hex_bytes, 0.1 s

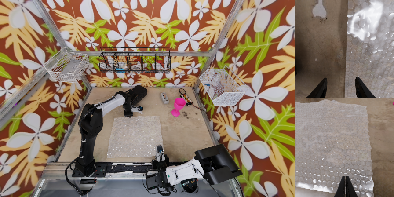R 65 756 144, -16 58 80, 98 3 17, 0. L -149 749 432, 2 100 4, 7 4 -100, 47. Camera 796, 0 78 63, 100 0 0

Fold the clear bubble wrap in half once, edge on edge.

8077FD804800800800FEA8067F58018008008007E9
